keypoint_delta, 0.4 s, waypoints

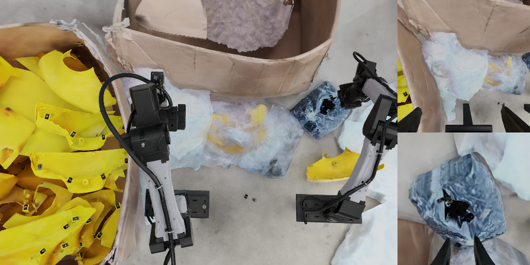R 591 1353 363, 1 100 1, 20 0 -98, 26. L -103 886 213, 3 88 48, 100 -1 -3, 92. Camera 1504, 0 99 17, 100 0 0

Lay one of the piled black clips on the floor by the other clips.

R505531503512501490476499499 L500500500
